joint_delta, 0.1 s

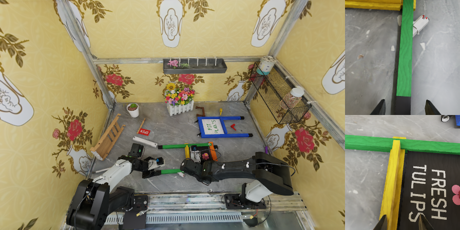R joints 68 91 42 -17 38 54, 207 -48 59, 69 9 -72, 12 -99 -1, 36. L joints -14 66 23 -31 40 66, 158 155 54, 6 -68 -73, -100 -10 0, 45. Camera -140 64 889, 65 0 -76, -1 -100 -1

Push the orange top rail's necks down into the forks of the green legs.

R501494497500512505501 L506511489513524515501
